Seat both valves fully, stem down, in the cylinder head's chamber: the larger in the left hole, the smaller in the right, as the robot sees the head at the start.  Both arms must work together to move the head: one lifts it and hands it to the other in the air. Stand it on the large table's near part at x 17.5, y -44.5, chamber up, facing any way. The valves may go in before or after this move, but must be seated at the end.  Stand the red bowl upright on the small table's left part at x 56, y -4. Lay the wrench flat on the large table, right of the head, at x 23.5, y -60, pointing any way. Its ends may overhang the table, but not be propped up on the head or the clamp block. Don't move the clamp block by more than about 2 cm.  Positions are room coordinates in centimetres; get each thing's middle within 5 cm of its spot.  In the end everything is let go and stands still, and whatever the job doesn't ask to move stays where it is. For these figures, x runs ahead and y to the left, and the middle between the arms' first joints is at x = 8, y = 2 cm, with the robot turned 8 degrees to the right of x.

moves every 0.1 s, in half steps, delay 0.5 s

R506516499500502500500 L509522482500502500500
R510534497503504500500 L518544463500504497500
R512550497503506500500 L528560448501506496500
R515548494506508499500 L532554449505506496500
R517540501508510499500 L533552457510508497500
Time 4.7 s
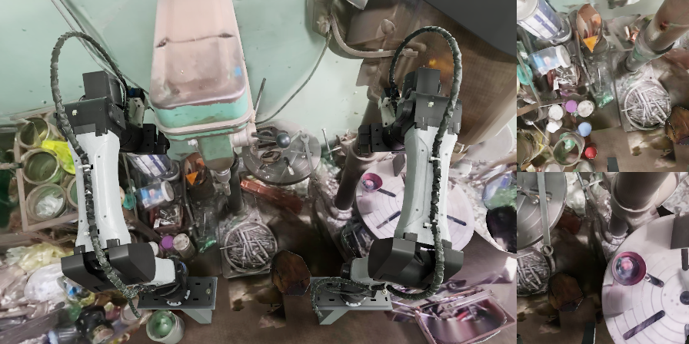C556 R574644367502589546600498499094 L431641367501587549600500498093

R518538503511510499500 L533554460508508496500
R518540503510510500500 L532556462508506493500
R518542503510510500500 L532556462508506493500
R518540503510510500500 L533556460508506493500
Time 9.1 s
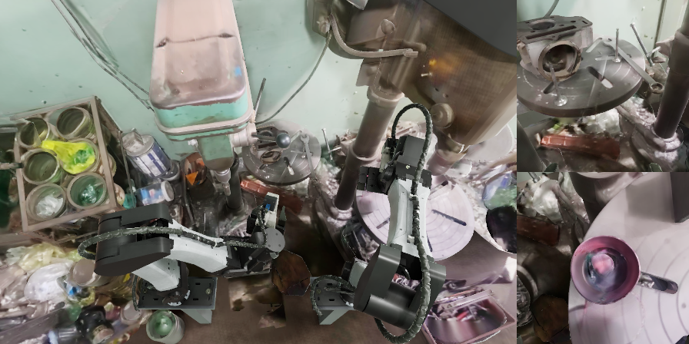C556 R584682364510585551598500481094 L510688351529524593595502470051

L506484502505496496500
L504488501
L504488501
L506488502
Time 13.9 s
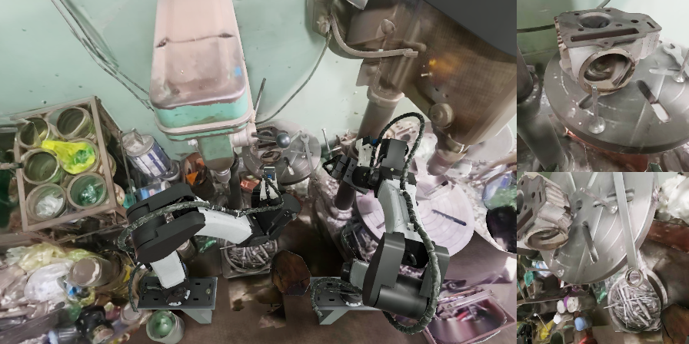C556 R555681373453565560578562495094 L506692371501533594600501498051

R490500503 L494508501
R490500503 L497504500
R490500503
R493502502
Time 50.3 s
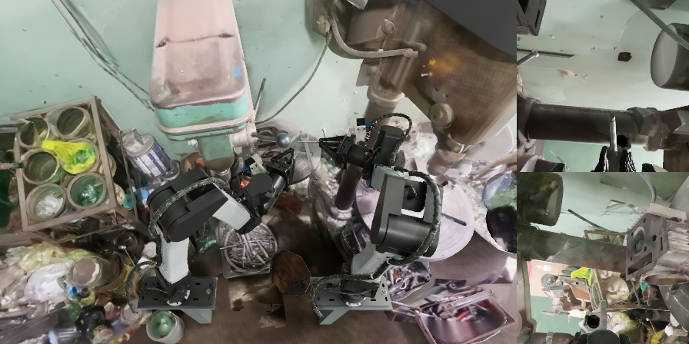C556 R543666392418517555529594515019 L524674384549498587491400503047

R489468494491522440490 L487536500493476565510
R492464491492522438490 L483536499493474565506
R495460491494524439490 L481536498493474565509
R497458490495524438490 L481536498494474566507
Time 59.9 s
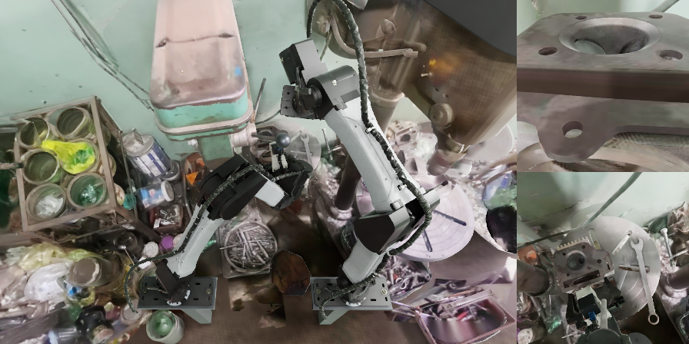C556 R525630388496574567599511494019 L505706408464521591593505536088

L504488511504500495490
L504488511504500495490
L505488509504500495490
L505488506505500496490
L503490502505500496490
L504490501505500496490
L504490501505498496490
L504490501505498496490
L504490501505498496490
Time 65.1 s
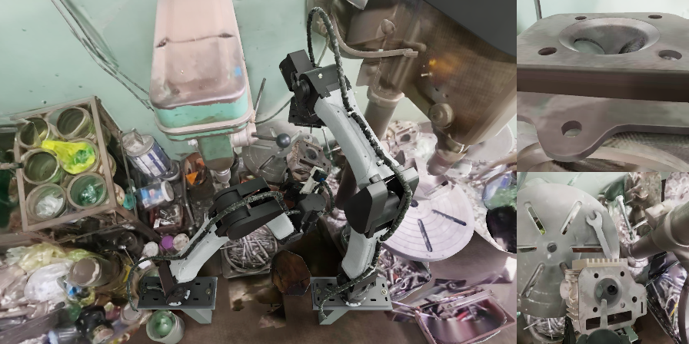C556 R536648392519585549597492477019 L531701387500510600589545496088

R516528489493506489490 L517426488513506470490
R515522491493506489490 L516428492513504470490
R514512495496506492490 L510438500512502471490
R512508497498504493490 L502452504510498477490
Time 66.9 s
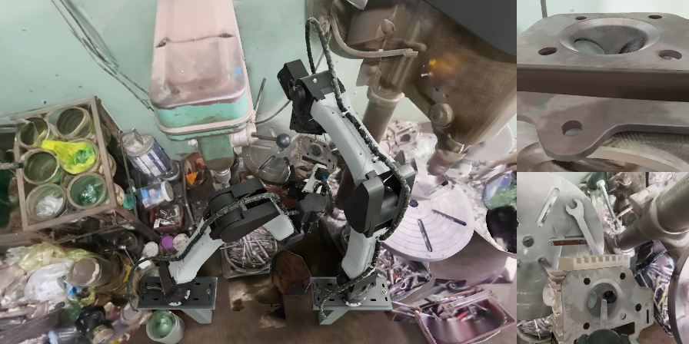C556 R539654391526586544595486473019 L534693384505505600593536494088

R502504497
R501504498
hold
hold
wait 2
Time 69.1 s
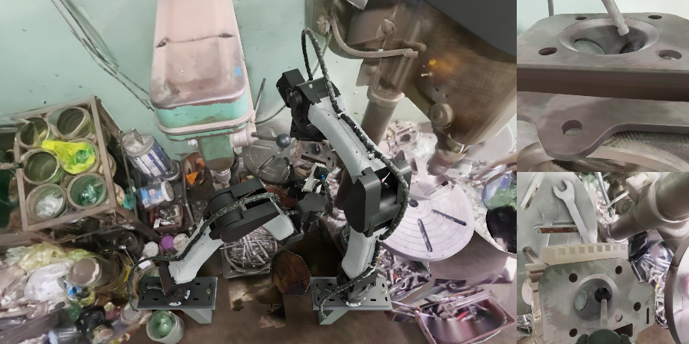C556 R540661389529588537594481473019 L534692384504504600594534495088

R499490504509498507490
R500492503509498507490
R500490503509498507490
R499490504509498507490
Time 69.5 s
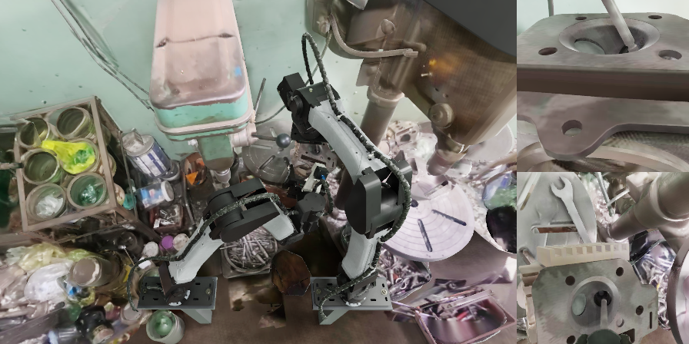C556 R540664389529588538594481473019 L534692384504504600594534495088

R499492504508498509490
R499492504508498509490
R499494502507496508490
R499494502507496508490
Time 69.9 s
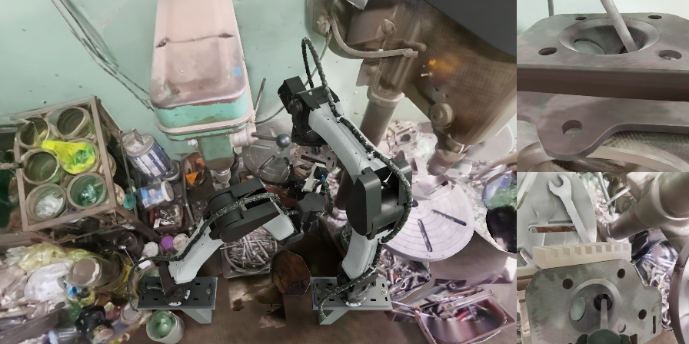C556 R541666389529588538594481472019 L534692384504504600594534495088

R498494499507496508490
R500496500505496506490
R500494500505496506490
R497494500505496506490
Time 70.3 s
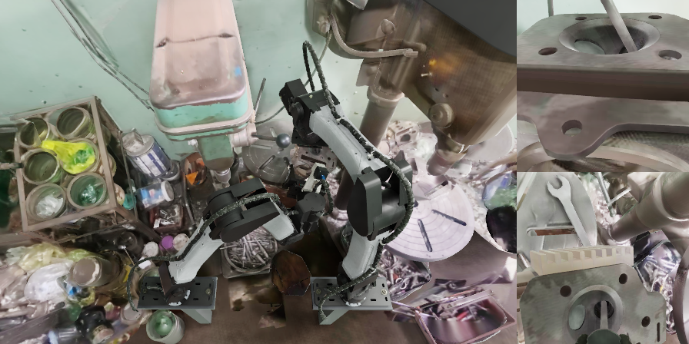C556 R541668390529588539594482472019 L534692384504504600594534495088

R498494499507498508490
R498496499507498508490
R500494500507498508490
R499494502505496506490
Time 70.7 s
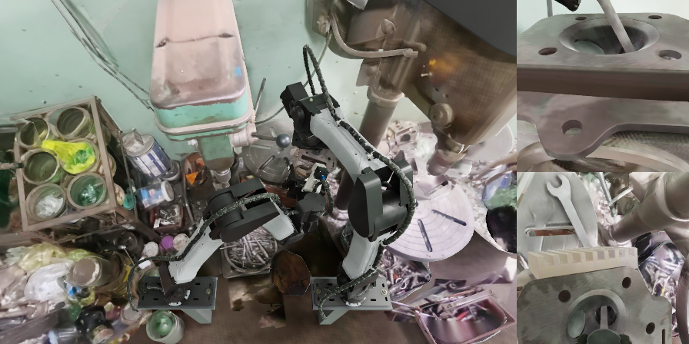C556 R542671390528588539594482472019 L534692384504504600594534495088

R499496502505496506490
R497496500505496506490
R499496502505496506490
R499496502505496506490
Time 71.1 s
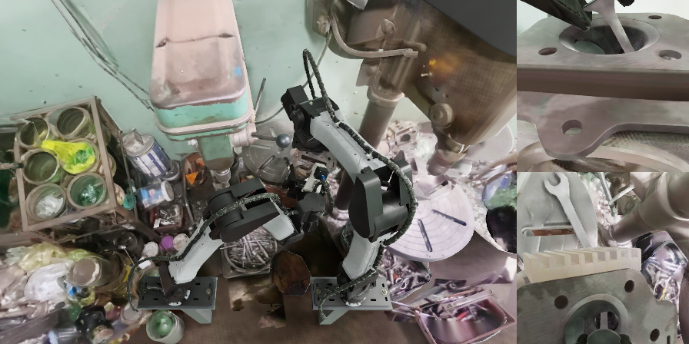C556 R542674390528588539594482472019 L534692384504504600594534495088

R498494499505496506490
R497490500507498508490
R496486499505498506490
R496486499505498506490
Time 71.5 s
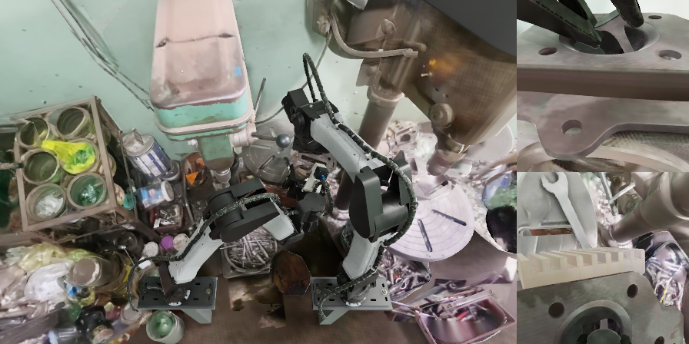C556 R543676391528588539594482472019 L534692384504504600594534495088

R497486498504498505490
R497486498504498505490
R497486498504496505490
R497486498504498505490
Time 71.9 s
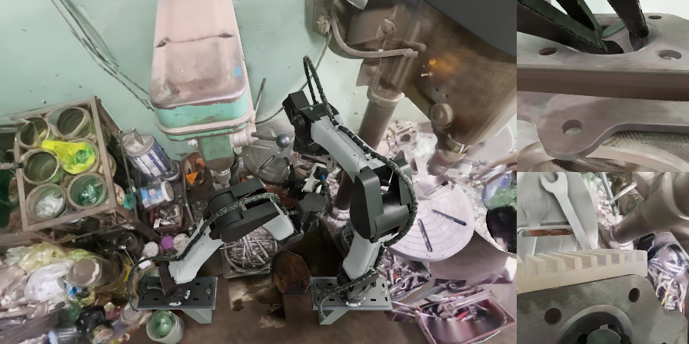C556 R543677391528587540594482472019 L534692384504504600594534495088

R497486498504498505490
R497486498504498505490
R497486498504498505490
R497486498504498505490
R497486498504498505490
R497488500504498505490
R499492502
R499496502
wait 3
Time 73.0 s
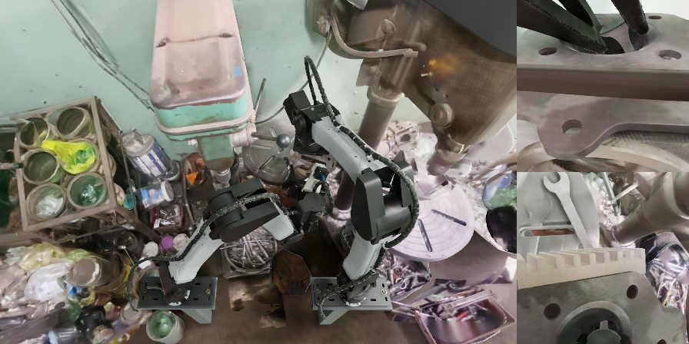C556 R543676390526588541595485472019 L534692384504504600594534495088

hold
hold
hold
R499500502502498501514
R499500502500500500511
R500500503500500500510
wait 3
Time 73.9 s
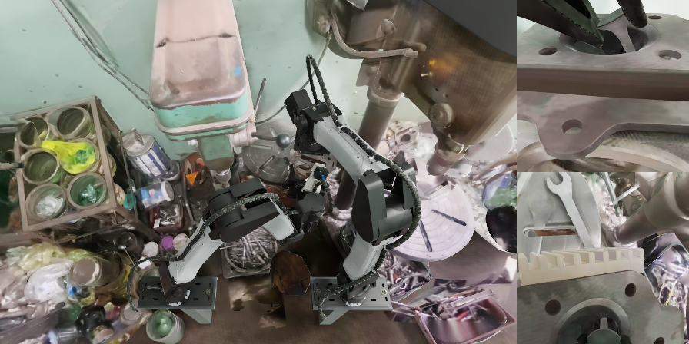C556 R543676390525588541595485473020 L534692384504504600594534495088

R516486505499512507500
R534470509498524516500
R541468509497534523500
R538476504496540528500
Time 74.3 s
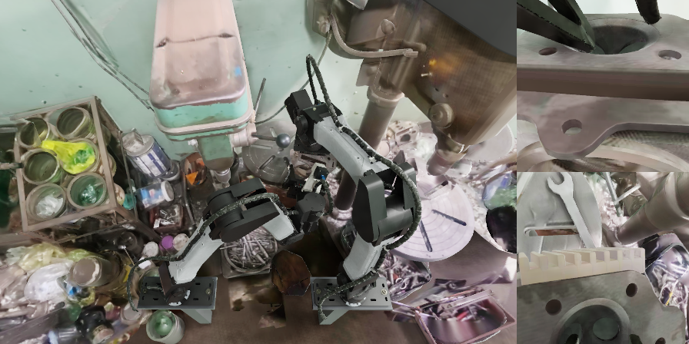C556 R542676390525588541595485473030 L534692384504504600594534495088

R526504490490542530506
R516520482486544532506
R513524483487546533508
R512524484489548534505
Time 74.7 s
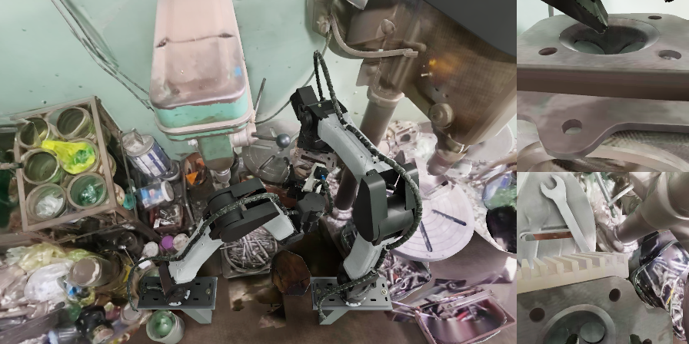C556 R548671392524588540593491465030 L534692384504504600594534495088

R514522485489548534507
R513520487489550534500
R513520487490550535506
R511520489490548535500
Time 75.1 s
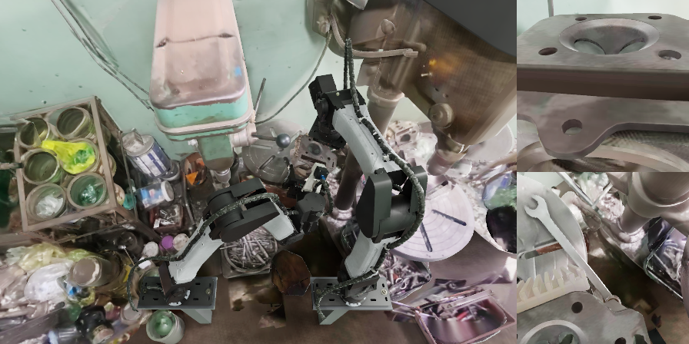C556 R553670390518592534584503446037 L534692384504504600594534495088

R511520489490548535507
R509522485487548536505
R505524484487548536507
R502526481487548536505
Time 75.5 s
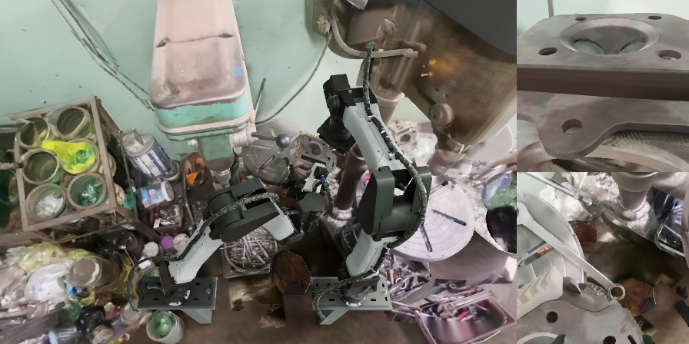C556 R557672388510596528568514428045 L534692384504504600594534495088

R498528480487548536508
R495526481487548536506
R489522484489548537509
R485518486492550537506
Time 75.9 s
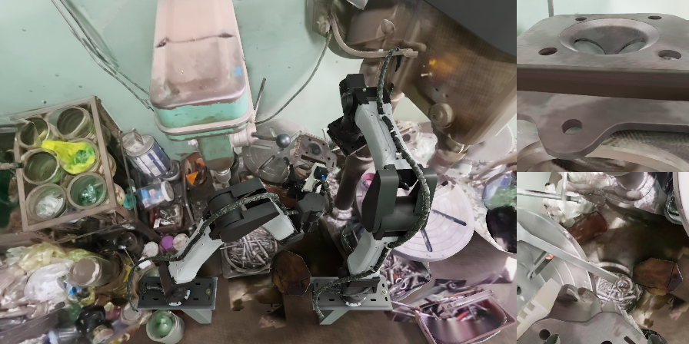C556 R560673387500597526547523414053 L534692384504504600594534495088

R483516487492550537509
R481512488493550535507
R481514492496546532510
R482520494495542529506
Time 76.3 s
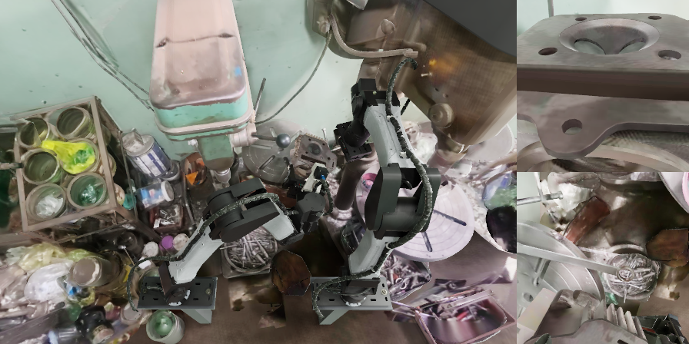C556 R561677384488597521519523405065 L534692384504504600594534495088

R481530498496534525500
R479536504497528520500
R478540508497518513500
R480536510498512509500
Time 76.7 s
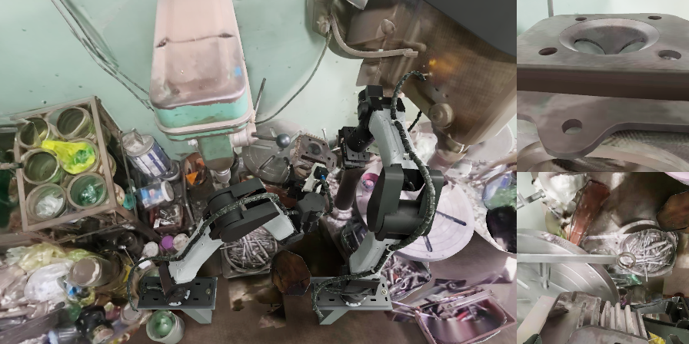C556 R560679383480595522496522402075 L534692384504504600594534495088

R483532512501508506500
R484524508499504504500
R484526505
R485524503
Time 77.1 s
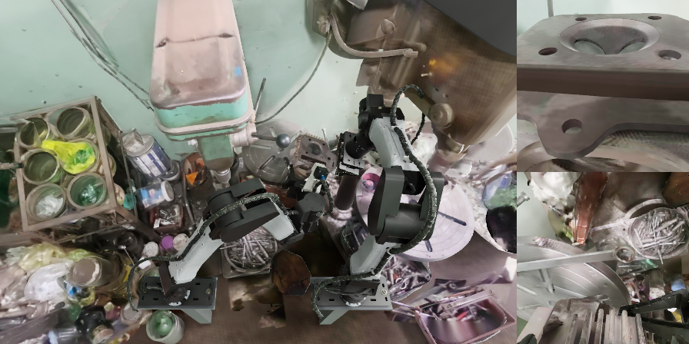C556 R558685382474594523481518404078 L534692384504504600594534495088

R483530499495502504500
R483532499493502502500
R484532498492502504500
R486532499493502502500
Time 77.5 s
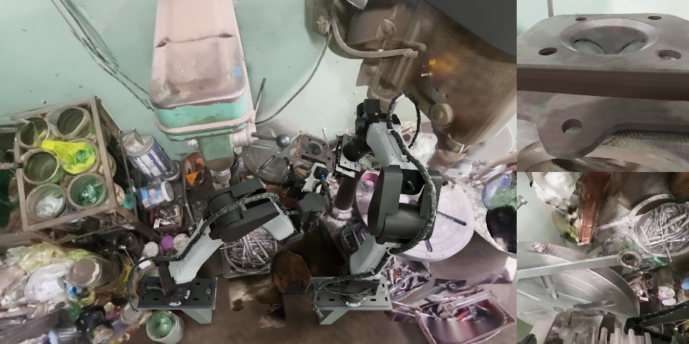C556 R557687384474593526478521405078 L534692384504504600594534495088

R487532497492502504500
R488530496490500503500
R488526496490500503460
R489524494490500503460
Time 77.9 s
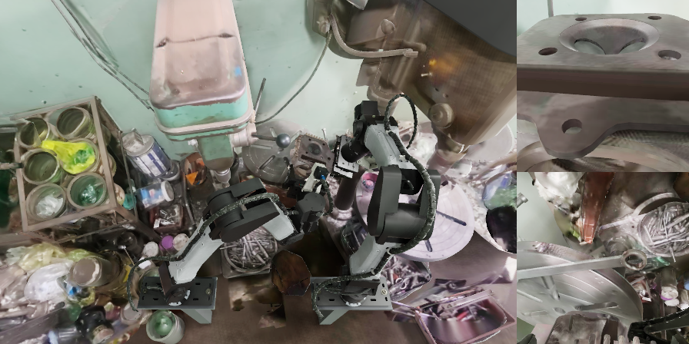C556 R556689385474592527478522405078 L534692384504504600594534495088

R490520497493500502460
R493518502496500502460
R493518502497500500460
R493518502497500500460
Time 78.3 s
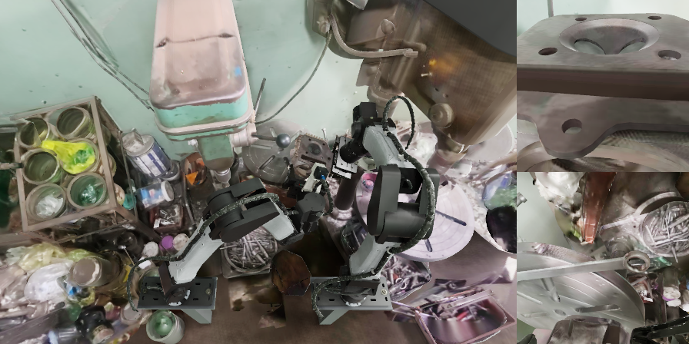C556 R556691384473593527477521405060 L534692384504504600594534495088

R493518502
R493518502
R493518502
R493516502
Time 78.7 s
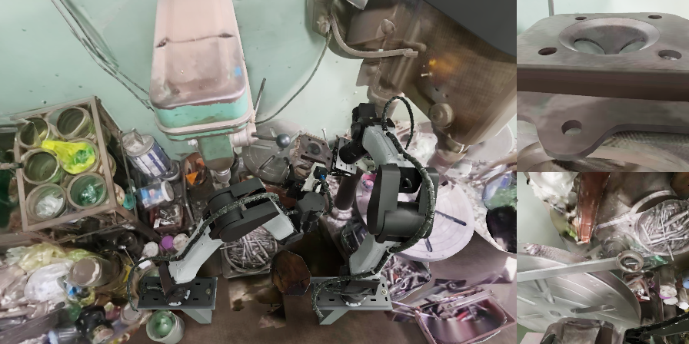C556 R555691384473593525477519405054 L533692385504504600594534495088

R495514504
R495512504 L502496501
R496510502 L502496501
R496510502 L502494501
R495502504500500500490 L500510500499500504514
R492496507503500502490 L497522498497500508506
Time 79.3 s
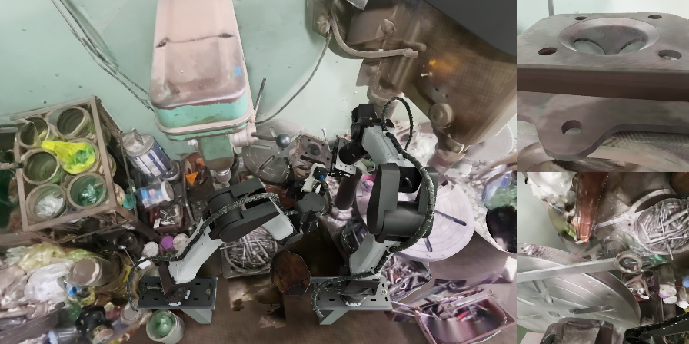C556 R555692384472593525477519404054 L533693385503504600594535495088

R492490507 L495532496496500512506
R494482511506500505460 L492544497492500517500
R494476511508500506460 L490548497492500517500
R491474511508500509460 L488554496491500518500
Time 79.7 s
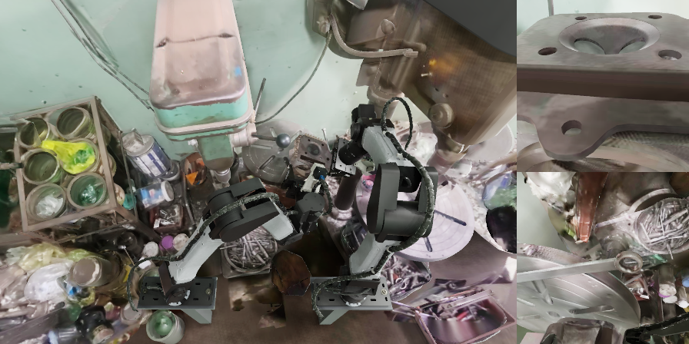C556 R555692384472593525477519404054 L533693385503505600594535495088

R491470511508500509490 L489560494490500520500
R490468513511500509490 L488564493488500521500
R490464513513500510490 L488570493488500526500
R490464513513498510490 L485572493488500526500
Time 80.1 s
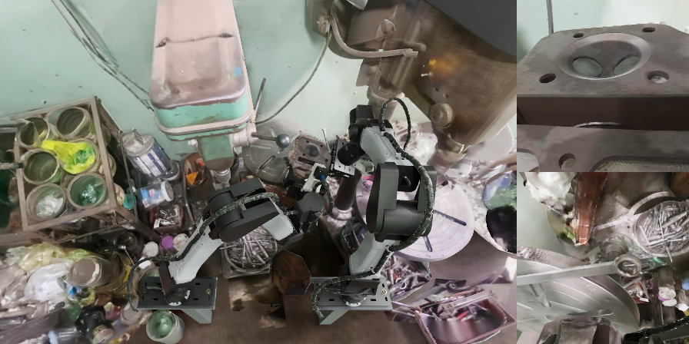C556 R555693384473593524477518404053 L533692384504504600593536495093

R489464514513498510490 L485572493488500526500
R489464514513498510490 L485572493486500525500
R489464514513500510490 L486572492486500525500
R490464513510500510490 L486572492486500525500
R489464514513500510490 L486572492486500525500
R489464514513500510490 L485570493487500523500
R489464514513498510490 L485572493488500526500
R489464514513498510490 L485570493489500524500
R491464515513498510490 L486570495489500524500
R491464515513500510490 L486570495487500523500
R491464515513500510490 L488568493487500523500
R489464514513498510490 L488570493489500524500
R489464514513498510490 L488570493489500524500
R489464514513498510490 L486568495489500524500
R491464515513500510490 L486568495489500524500
R491464515513500510490 L486568495489500524500
R491464515513500510490 L488570493487500523500
R489464514513498510490 L488570493487500523500
R491464515513498510490 L486568495487500523500
R489464514513498510490 L486568495489500524500
R489464514513498510490 L486568495489500524500
R488464516513498510490 L488568493489500524500
R488464516513498510490 L488566493489500524500
R488464516513498510490 L488566493489500524500
R488464516513498510490 L488568493489500524500
R488464516513498510490 L485560473489500524500
R489464514511498509490 L486554453489500524500
R490464513511500509490 L480546434487500520500
R493464512512500507490 L476536423485502519500
R496464505512504507490 L460530421482506514500
R502462497512506507490 L446536423480508510500
R502464494512506507490 L450550441479506517500
R508468481509512507490 L448554442479510514500
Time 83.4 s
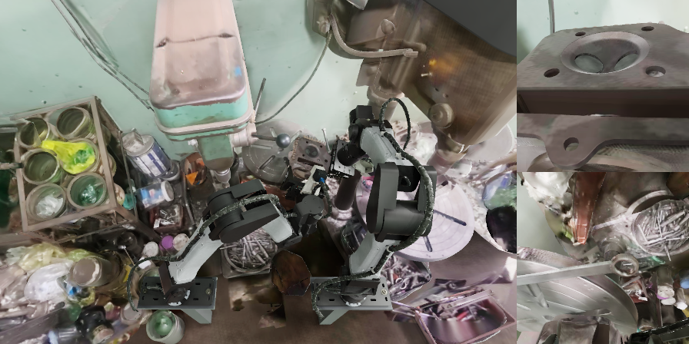C556 R554693383472593523477517404053 L533692380505504600594534494093

R512474469507514508490 L447554438477512510500
R509476472507514508490 L447560444478512516500
R516474459507520508490 L454550449479514511477
R522472449508524506490 L454550452479516511477
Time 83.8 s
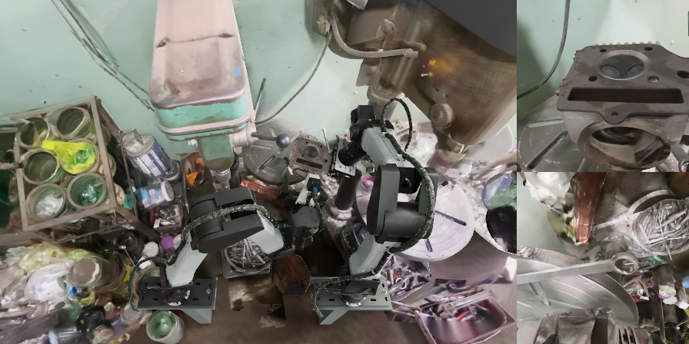C556 R555691382473593526476519405052 L528684368510505599597521489093

R521474453506522505490 L456560459480514520487
R525474448506526505490 L456554456479516517479
R527476445505528504490 L456554456479518517480
R524482453505526504490 L457562461480516522489
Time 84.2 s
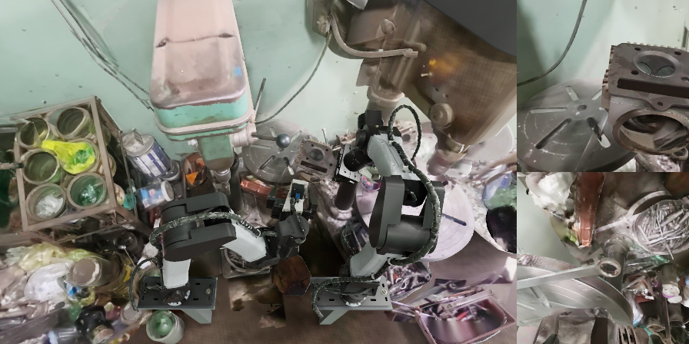C556 R558690376474593527469518407052 L522680361516507599599506484083

R527482445503526502490 L471568475484512531500
R527482442503528502490 L485582486487508540500
R525484451502524501490 L491592488487506546500
R526484444502526501490 L490590490489506547500
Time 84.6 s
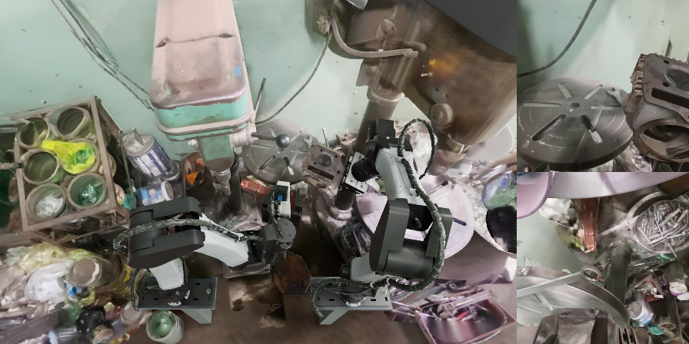C556 R563688365477592531455519413052 L515674354525508597596489476051

R525484438500528500490 L490588490489504547500
R520488448500526500490 L489588491489504547500
R524486440500528500490 L489588491490504545500
R526488437498528499490 L489586491490506545500
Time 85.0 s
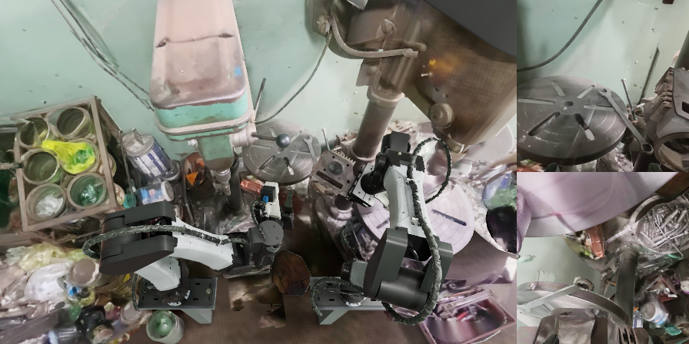C556 R567685355481592534443518420052 L514673353527508596595484474050

R523492447500524500490 L489586491490506545500
R526492444497524500490 L489586491490504545500
R533494442494524501490 L489584491490504545500
R526496457496516502490 L489584491490504545500
